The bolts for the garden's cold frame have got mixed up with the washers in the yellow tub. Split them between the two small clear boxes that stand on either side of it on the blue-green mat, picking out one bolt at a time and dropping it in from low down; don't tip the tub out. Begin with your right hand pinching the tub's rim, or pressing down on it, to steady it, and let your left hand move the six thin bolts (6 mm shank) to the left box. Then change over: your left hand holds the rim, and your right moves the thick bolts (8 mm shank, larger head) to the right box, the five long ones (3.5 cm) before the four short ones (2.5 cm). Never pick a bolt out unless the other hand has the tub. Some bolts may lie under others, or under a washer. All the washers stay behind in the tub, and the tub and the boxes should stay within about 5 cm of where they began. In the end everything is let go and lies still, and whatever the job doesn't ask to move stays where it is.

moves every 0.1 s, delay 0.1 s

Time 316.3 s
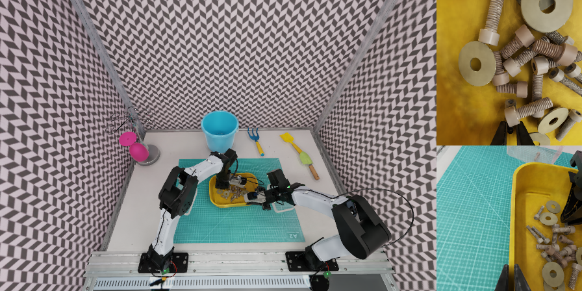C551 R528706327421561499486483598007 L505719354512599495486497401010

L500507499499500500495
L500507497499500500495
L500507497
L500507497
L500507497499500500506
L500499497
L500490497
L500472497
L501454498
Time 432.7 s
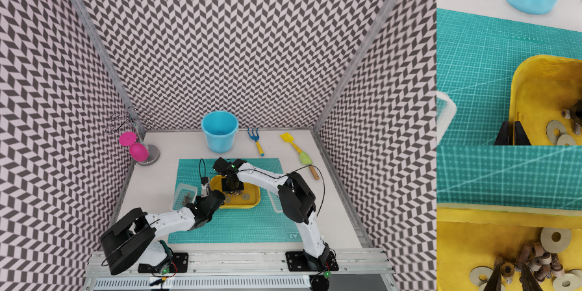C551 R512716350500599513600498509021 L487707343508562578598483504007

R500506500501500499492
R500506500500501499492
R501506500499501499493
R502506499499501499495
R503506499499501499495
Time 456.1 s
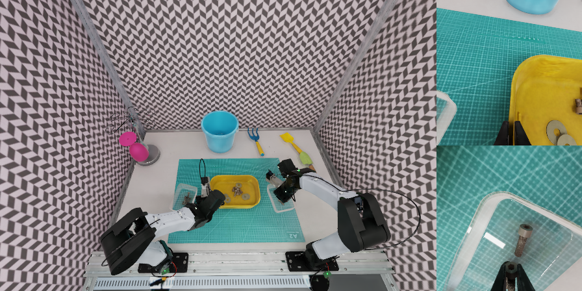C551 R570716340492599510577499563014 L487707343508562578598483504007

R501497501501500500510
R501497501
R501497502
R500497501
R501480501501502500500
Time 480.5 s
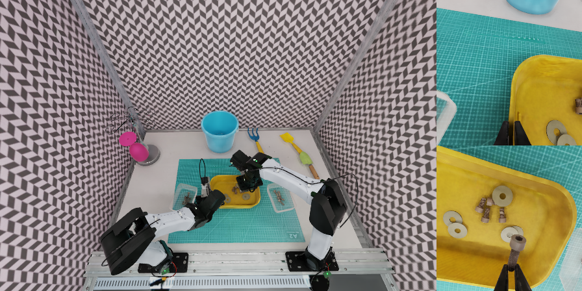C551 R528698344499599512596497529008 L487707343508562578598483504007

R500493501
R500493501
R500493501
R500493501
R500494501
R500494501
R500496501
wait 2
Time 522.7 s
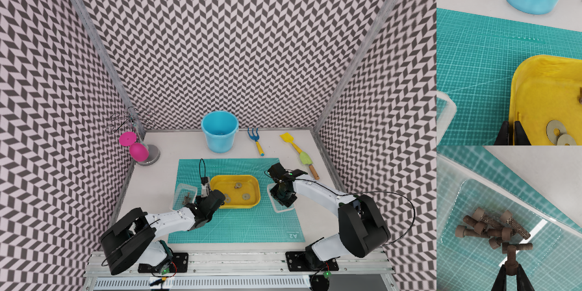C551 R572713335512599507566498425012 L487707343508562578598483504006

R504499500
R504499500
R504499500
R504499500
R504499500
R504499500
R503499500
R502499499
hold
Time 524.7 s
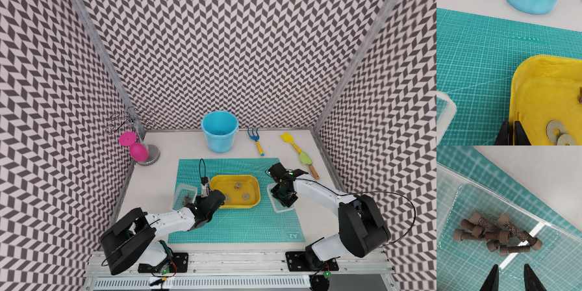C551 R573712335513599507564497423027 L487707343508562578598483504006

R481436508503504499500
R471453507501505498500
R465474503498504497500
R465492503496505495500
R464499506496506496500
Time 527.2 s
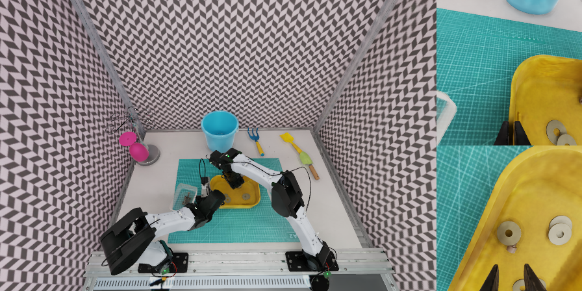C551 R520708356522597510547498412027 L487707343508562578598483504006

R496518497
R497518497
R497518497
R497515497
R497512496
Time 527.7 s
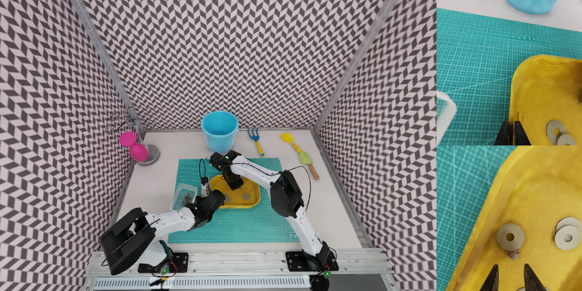C551 R519712356521597511547499412027 L487707343508562578598483504006

R498510496
R498510496
R498509495
R499509495
R499509495
R499509495
R499509495
R499509495
R498509495
R498509496
R498508496
R498508496
R498508496
R498508496
R498508496
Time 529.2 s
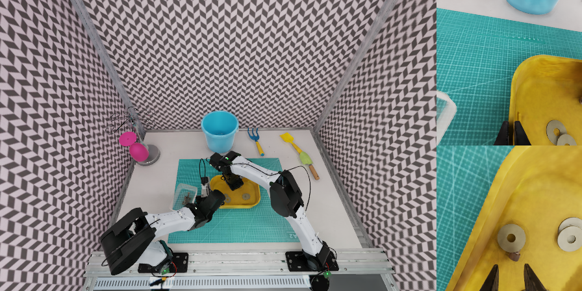C551 R519713356521597511547499412027 L487707343508562578598483504006

R498507496
R499504497
hold
hold
hold
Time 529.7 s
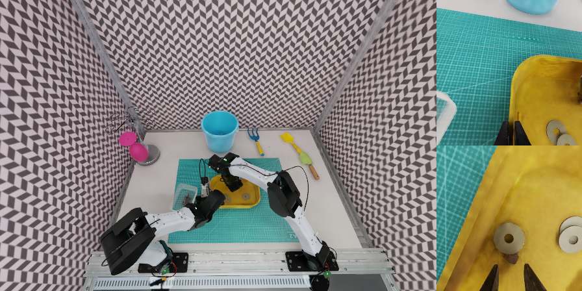C551 R519715356523597510548497412027 L487707343508562578598483504006

R500503500501509500500
R499506500501517500500
R499510500500515500500
R500511500500510500500
R501508499499505500500
R500508499500503501500
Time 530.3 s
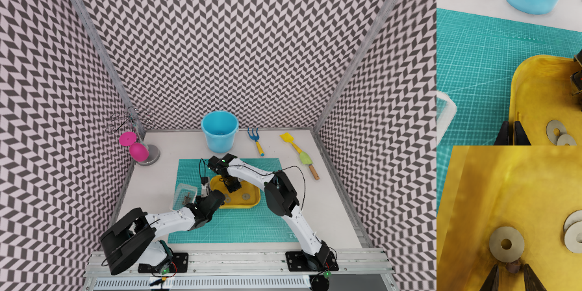C551 R519718356525597508537498407027 L487707343508562578598483504006

R500508499
R501509499
R501509499
R501509499
R501509499499501501495
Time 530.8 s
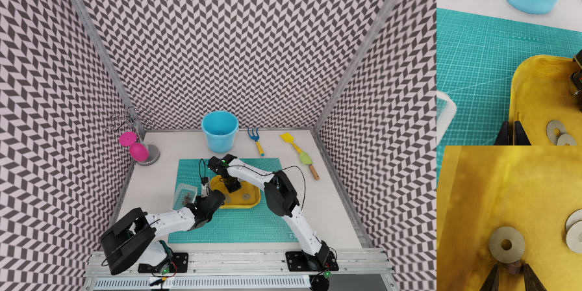C551 R519719356524597508536499407027 L487707343508562578598483504006

R500509499499501501495
R500509499499501501492
R500509500499502501492
R500509500498502501492
R500509500498502501492
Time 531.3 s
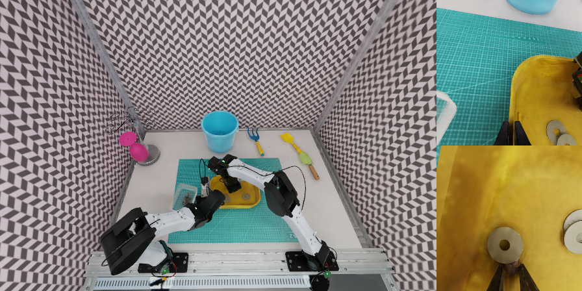C551 R519719355525596509536499407016 L487707343508562578598483504006

R500509500499501501493
R499508500498501501494
R499509500498501501495
R500509500498501501495
R499499500498501501506
R499490500
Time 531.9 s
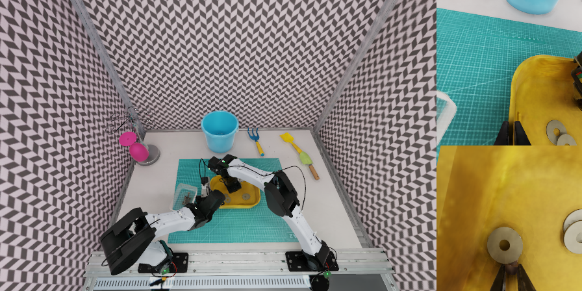C551 R519719355525596509536499407013 L487707343508562578598483504006

R499473500498496501500
R500456500498491501500
R505443497498483500500
R511435494498477500500
R520442491498477500500
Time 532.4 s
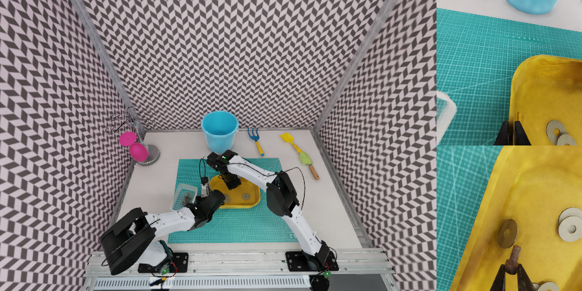C551 R518710356524597510544498410013 L487707343508562578598483504006

R522450491500480501500
R523462492501484501500
R520475494500487500500
R515482499501490501500
R512484502502492502500
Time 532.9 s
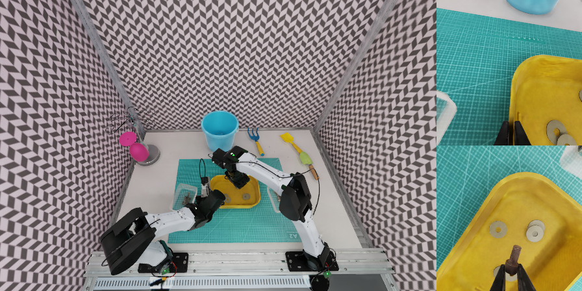C551 R524698352523597512562495421013 L487707343508562578598483504006

R511482502502494503500
R508480503503495504500
R506484504503496504500
R504490504503498503500
R503493504503498503500
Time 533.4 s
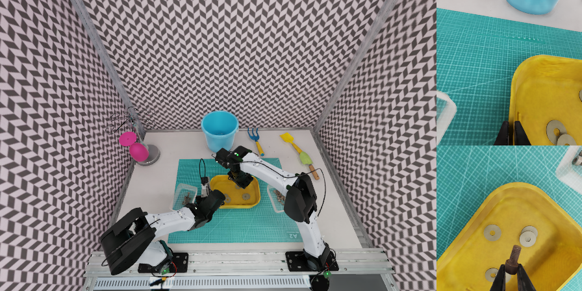C551 R526697351523597512566494425013 L487707343508562578598483504006

R502491504503499503500
R502489504503499503500
R501486505504500504500
R501486504503500504500
R502486504503500503500
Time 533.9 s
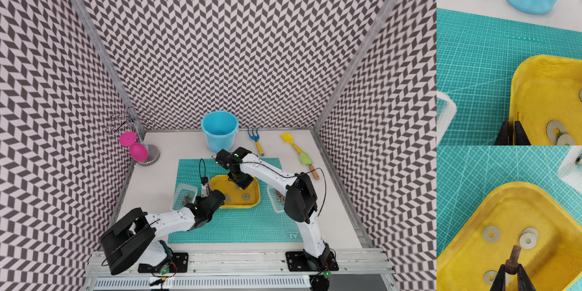C551 R526699351523597512567494426013 L487707343508562578598483504006

R502486504503500503500
R502486504503500503500
R502486504503500503500
R502486504503500503500
R502486504503500503500
R502486503503500503500
R501489503502499503500
R501494502
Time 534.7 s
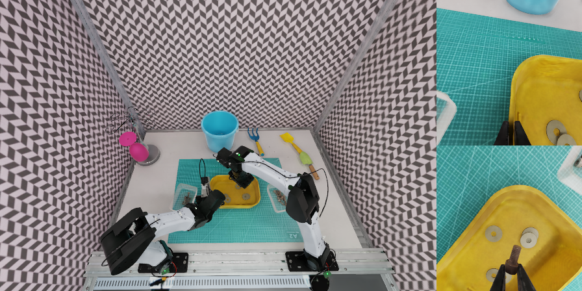C551 R527696352521597514567497426013 L487707343508562578598483504006

hold
hold
hold
hold
R510497496500495500500
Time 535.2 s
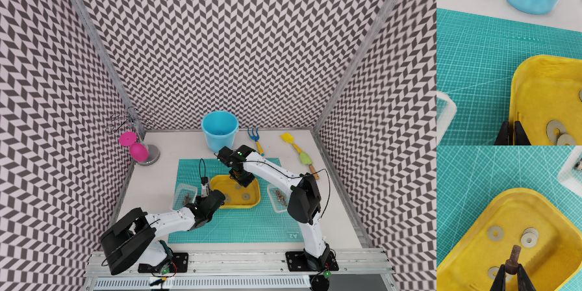C551 R527695353520597515568498426013 L487707343508562578598483504006

R521494492500490500500
R533493489500485500500
R537492490501481501500
R528495494502483502500
R527499495501481501500
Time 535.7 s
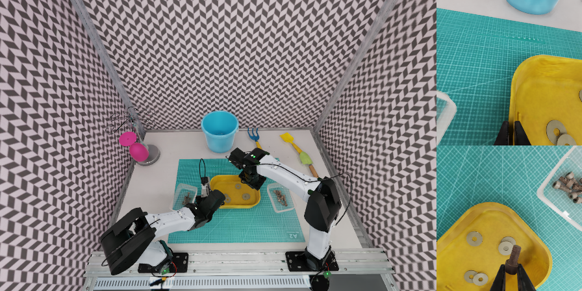C551 R539693348519597516576496435013 L487707343508562578598483504006

R527502494501479501500
R524504495500481501500
R526501494501480502500
R526500494501479503500
R522502493500481502500
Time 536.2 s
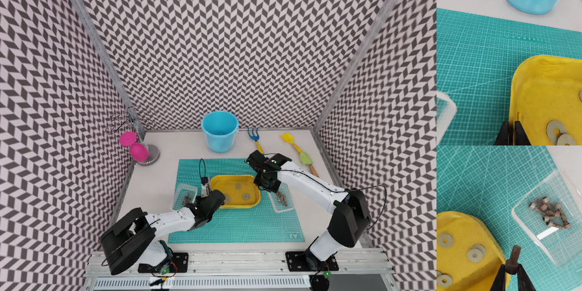C551 R553693344516597520588496452013 L487707343508562578598483504006

R523503493499480502500
R524505493499478503500
R521507493499480503500
R519515494499478503500
R513523496500476503500
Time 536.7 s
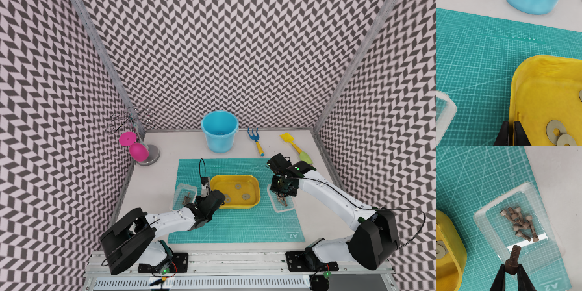C551 R568693339512597523595495471013 L487707343508562578598483504006

R509526497499479503500
R501526502500481504500
R493523508502483505500
R490524508503484505500
R490521508502487505500
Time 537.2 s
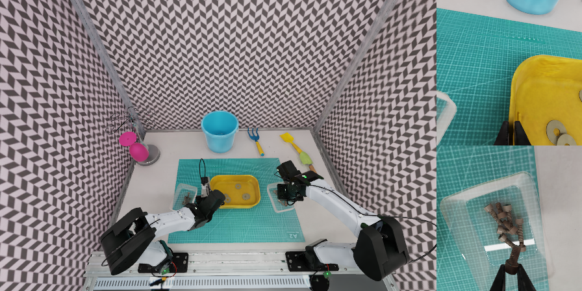C551 R573704336508597522599494492013 L487707343508562578598483504006

R490515509503490505500
R490512509503493505500
R491512507502496504500
R491512506501497504500
R491512506500498504500
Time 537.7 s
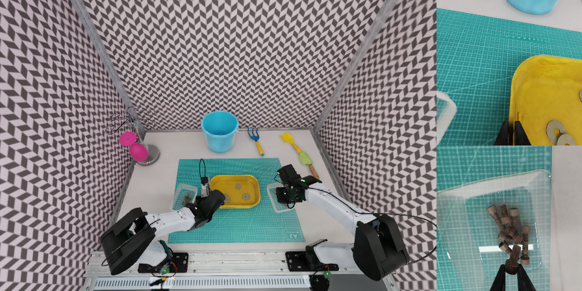C551 R573709337505597524600495501013 L487707343508562578598483504006

R492513505500499504500
R492515504499499503500
R493513503499499503500
R493510503499499503500
R493507503499499503500
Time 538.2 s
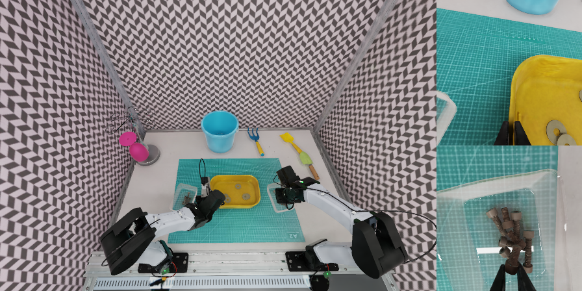C551 R573711337504597525600495501013 L487707343508562578598483504006

R493507503499499503500
R493507502499499503500
R493507502498499503500
R493507501498500503500
R493506501498500503500
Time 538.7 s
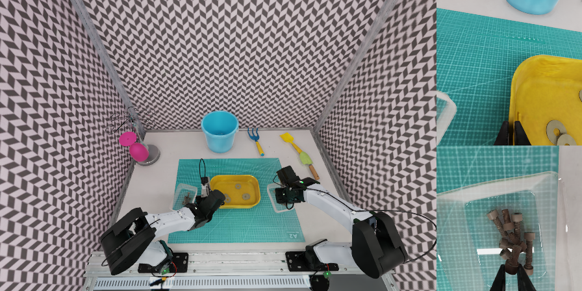C551 R573712337504597525600495501013 L487707343508562578598483504006

R493506502498500503500
R493506502498499503500
R493506502498499503500
R493505502499499503500
R493505502499500503500
R493505502499500503500
R493505502499499503500
R493505502499499503514
R493505502499499503506
R493505502499500503500
R493505502499500503500
R494505501499500503500
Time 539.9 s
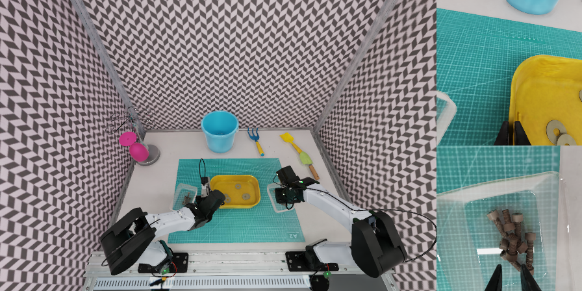C551 R572712338504597525600496502020 L487707343508562578598483504006

R494505501498499503500
R494505500498499503500
R495491500 L500500500500500500517
R495476501 L500500500500500500517
R497461501 L500498500500500500512
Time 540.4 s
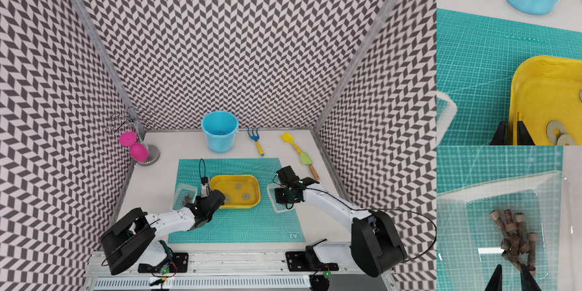C551 R572711337503597524600496502020 L487707343507562578598483504017

R499451501 L501496499
R501460497 L501495499
R508468490497500501519 L501482500
R514473486495499501519 L501469500
R516476488496499501522 L501458500
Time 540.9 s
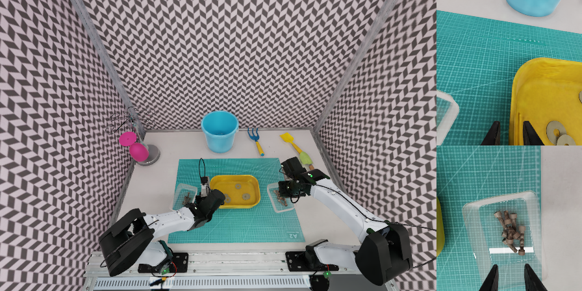C551 R574697339503596526600497501032 L487704343507561579598483505023

R512478491498499502512 L499458498
R507485492498498502507 L496469495497500503500
R501491494498497502500 L489491491495500505500
R498493498499498502500 L484506489495500505500
R496494500500498502500 L482513488496501504500
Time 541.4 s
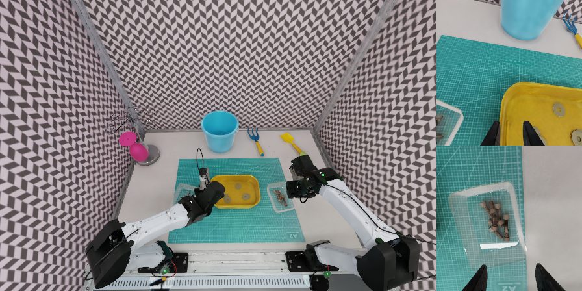C551 R579691335504597524600496501049 L487689344508558581598480504023

R495493502501499503500 L485514490496501503500
R495493503501499503500 L487510492496501503526
R495493503501499503500 L491505494497501502526
R495493503501499503500 L491503493497502501514
R495494503501499503500 L491503492496502501500
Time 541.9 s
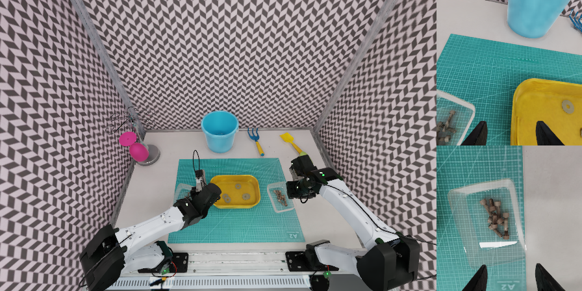C551 R580691335504597523600496502049 L483689343507559581598481505049

R495494503501500503500 L490504492496502502500
R495494503501500503500 L492506491495503502500
R495494503501500503500 L495508492495503502500
R495494503 L497509493495503502500
R495494503 L498511493495503502500
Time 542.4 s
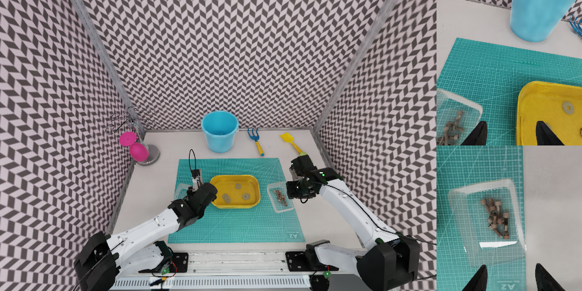C551 R579691335504597523600496502049 L480687342507558581598481506049

R495494503 L499511494495502502500
R496495503 L499510494496502501500
R497497502 L499510495496502501500
L500510495496502501500
L500509495496502501500
